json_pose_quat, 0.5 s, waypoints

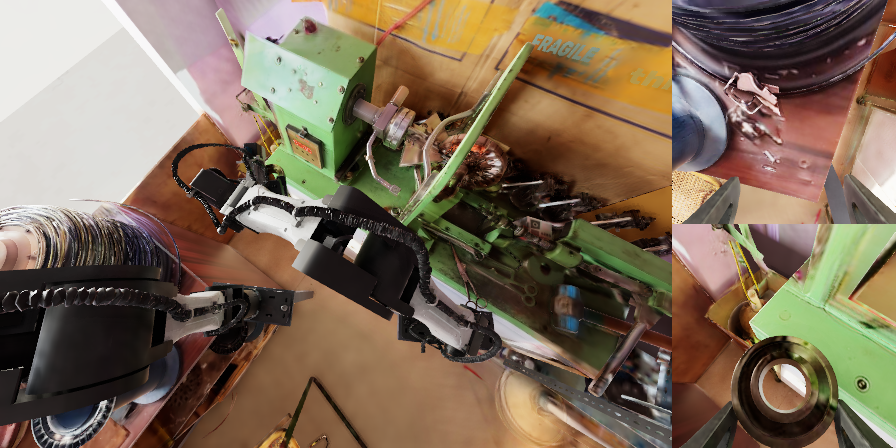R 310 226 144, 72 8 -69, 13 -99 1, 68. L -40 455 118, 0 24 -97, 96 -27 -6, 74. Camera 57 -2 666, 28 8 -96, 10 -99 -5
{"right": {"position": [0.310, 0.226, 0.144], "rotation": [0.019, -0.918, -0.062, -0.391], "gripper": 0.068}, "left": {"position": [-0.040, 0.455, 0.118], "rotation": [0.096, -0.793, -0.598, -0.074], "gripper": 0.074}}

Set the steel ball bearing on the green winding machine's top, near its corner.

{"right": {"position": [0.355, 0.221, 0.131], "rotation": [-0.002, -0.907, -0.043, -0.418], "gripper": 0.057}, "left": {"position": [-0.040, 0.456, 0.118], "rotation": [0.096, -0.793, -0.597, -0.074], "gripper": 0.073}}
